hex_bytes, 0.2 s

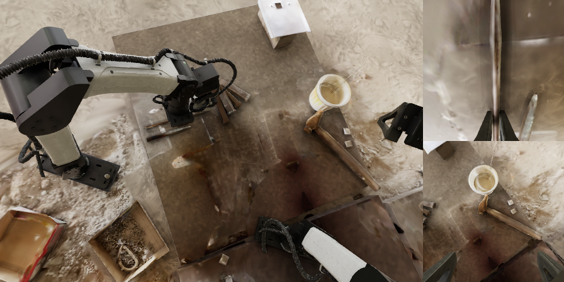R 432 397 136, 15 89 44, 95 0 -32, 93. L -30 687 245, -5 100 -3, 33 -1 -95, 9. Camera 701, 11 96 25, 99 -11 0

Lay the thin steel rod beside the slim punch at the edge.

8008008008008008000008077FE7FE800800800FFF
